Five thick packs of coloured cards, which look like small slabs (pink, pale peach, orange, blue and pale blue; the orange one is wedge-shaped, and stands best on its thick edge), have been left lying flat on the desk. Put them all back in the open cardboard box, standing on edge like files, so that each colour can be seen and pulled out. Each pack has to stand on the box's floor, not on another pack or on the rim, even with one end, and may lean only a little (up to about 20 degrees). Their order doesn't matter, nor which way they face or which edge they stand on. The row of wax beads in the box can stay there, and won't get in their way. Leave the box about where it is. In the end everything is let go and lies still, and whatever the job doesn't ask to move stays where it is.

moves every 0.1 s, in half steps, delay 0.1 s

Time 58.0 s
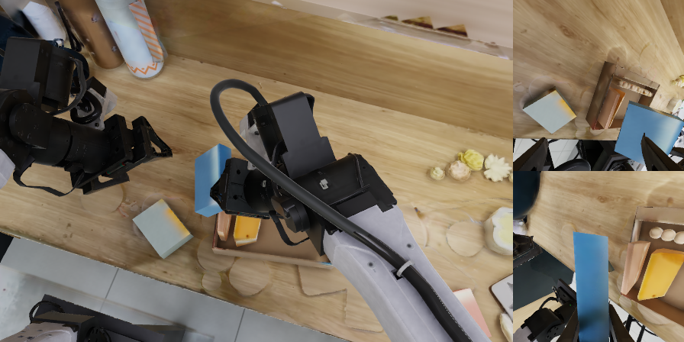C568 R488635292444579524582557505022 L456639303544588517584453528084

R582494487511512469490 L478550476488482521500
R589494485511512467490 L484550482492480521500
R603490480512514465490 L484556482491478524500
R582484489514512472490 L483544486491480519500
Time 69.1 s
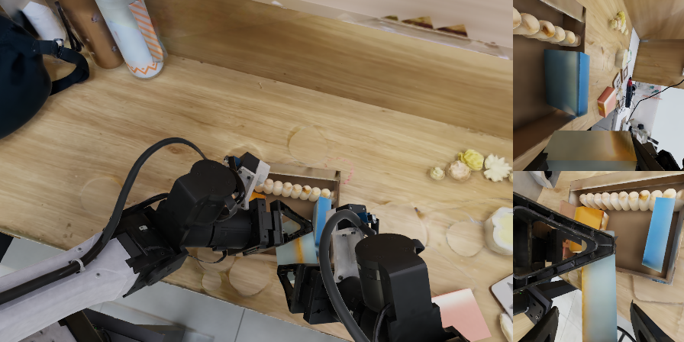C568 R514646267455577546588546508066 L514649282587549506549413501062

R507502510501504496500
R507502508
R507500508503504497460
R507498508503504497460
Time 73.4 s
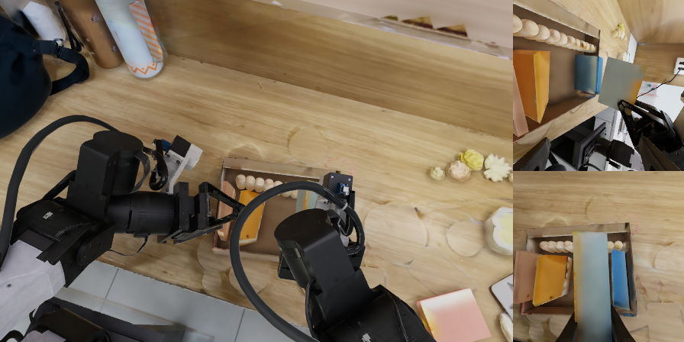C568 R518645282500578563599510488023 L489642286587549507549413501080

hold
hold
hold
hold
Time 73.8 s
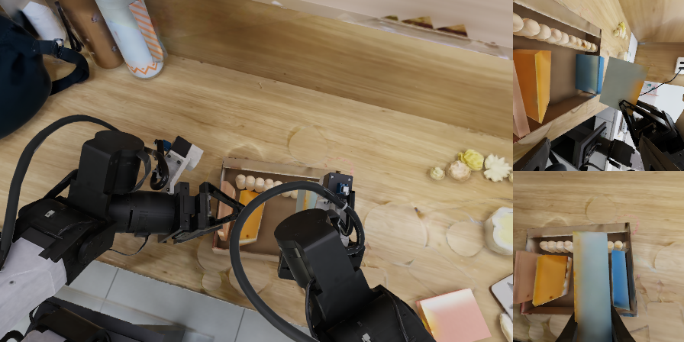C568 R518645282500578563599510488023 L489642286587549506549413501080

hold
R500506500497502499490
R500512500
R501524502492502496490
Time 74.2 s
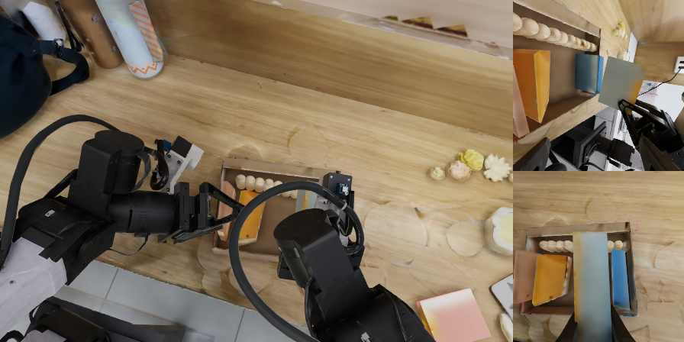C568 R518646282500578562599510488023 L489642286587549506549413501080

R501532502490502495490
R499548504487502492490
R498558507484502490490
R500566506482502489490
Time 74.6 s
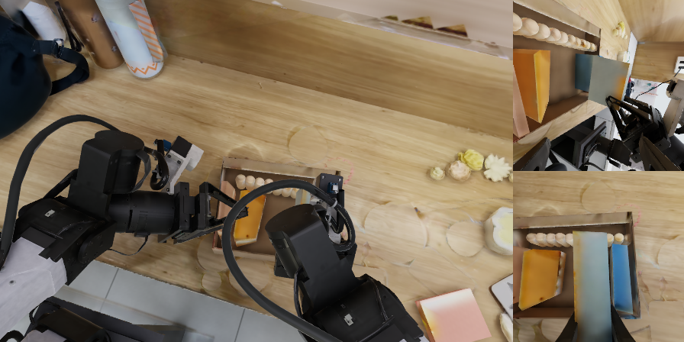C568 R517654283504583556599505487023 L489642286587549506549413501080

R499570504482502489490
R500558506487500492490
R500548506489500493490
R501536504492500494490
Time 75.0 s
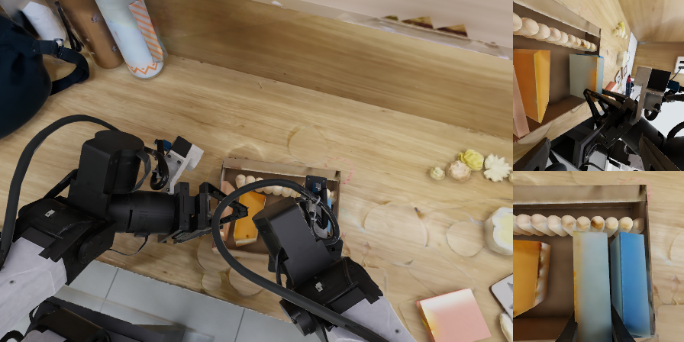C568 R517665283508587548599498487023 L489642286587549506549413501080

R501530502494500494490
R501514502
R503506501
hold
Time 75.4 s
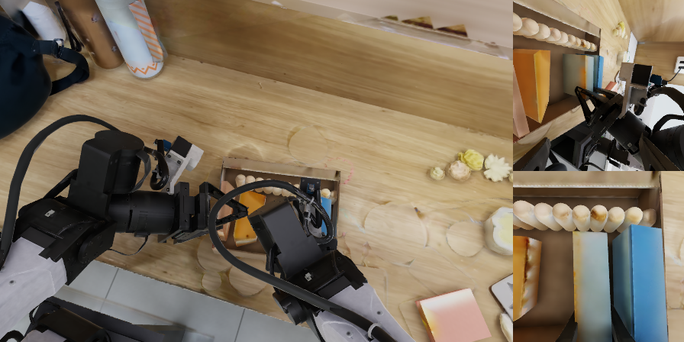C568 R517669283510589545599496487023 L489642286587549506549413501080

hold
R503500501499500498514
R503500501499500498510
R503500501499500498508
hold
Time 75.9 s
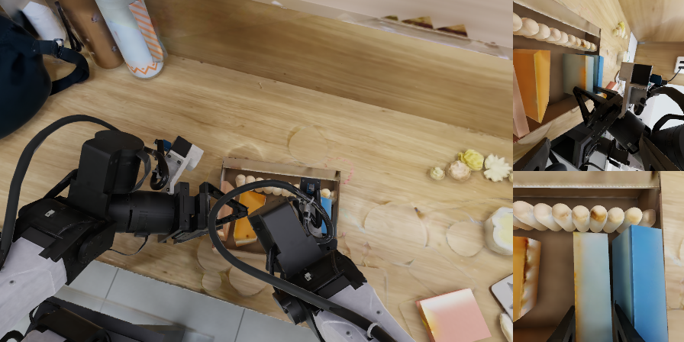C568 R517669283510588545599495487033 L489642286587549506549413501080

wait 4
R501480502503500503500
R499462503508500506500
R497452503511500507500
R496444508516500510500
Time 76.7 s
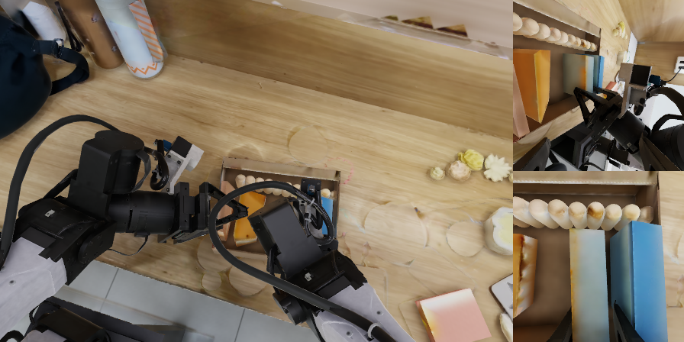C568 R518667283510588546599495487033 L489642286587549506549413501080

R498442507516500510500
R497442505516500510500
R499436503518500511500
R499430503519500513500
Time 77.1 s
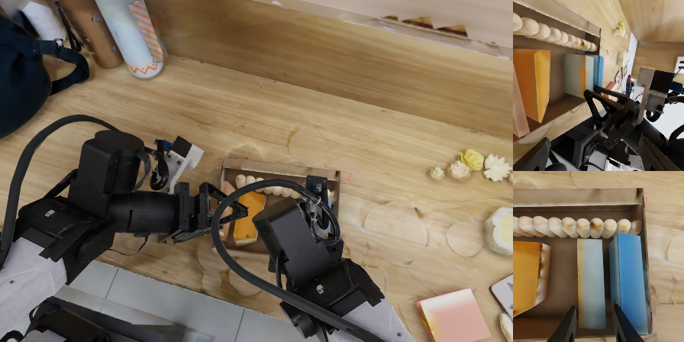C568 R517660283507585552599500486033 L489642286587549506549413501080

R509420501519514513500
R515414502517528516500
R534440494513536515500
R552466484510540513500
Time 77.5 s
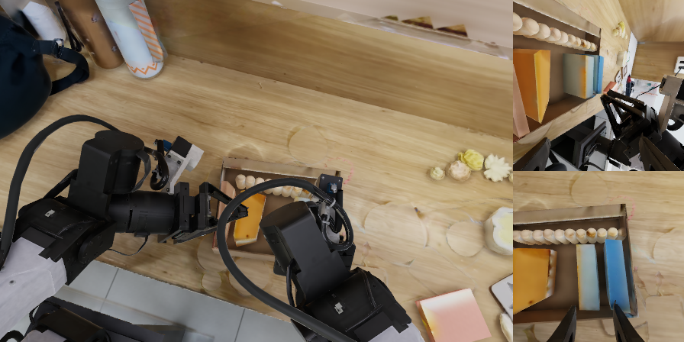C568 R520652282508583555598505478033 L489642286587549506549413501080

R566494469505540509500
R558508471502532506500
R561510462500534506540
R568506456500540508540
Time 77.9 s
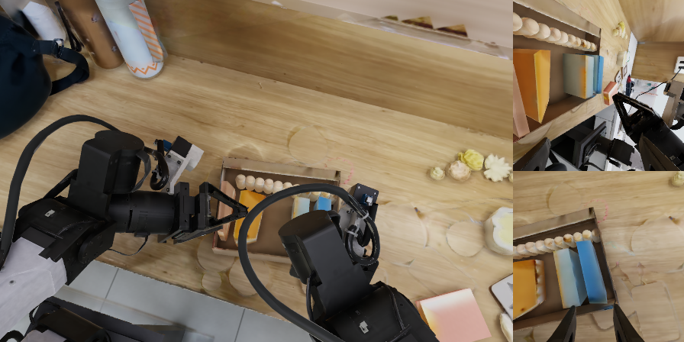C568 R528651278515583554593507463054 L489642286587549506549413501080

R563502459502538508537
R565504459505540509520
R571508453503544510509
R564508457502540508500
